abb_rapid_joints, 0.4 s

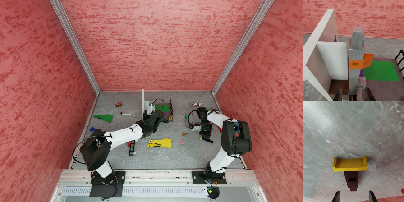R joints 1 100 61 -61 18 -57, 255 -354 45, -16 -32 -93, 86 -50 2, 37. L joints -51 93 61 -2 -48 -27, 367 50 207, 93 4 -37, 4 -100 0, 28. Camera -126 56 892, 64 -1 -77, 0 -100 1
T_ROB_R: MoveAbsJ [1.1,100.3,61.2,-61.0,18.3,-56.9], vmax, fine, tool0;
T_ROB_R: g_MoveTo 36.5;
T_ROB_L: MoveAbsJ [-50.9,92.9,61.5,-2.3,-47.9,-26.6], vmax, fine, tool0;
T_ROB_L: g_MoveTo 28.3;

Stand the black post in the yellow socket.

T_ROB_R: MoveAbsJ [1.2,101.5,59.4,-58.2,17.4,-58.2], vmax, fine, tool0;
T_ROB_R: g_MoveTo 37.4;
T_ROB_L: g_MoveTo 29.4;
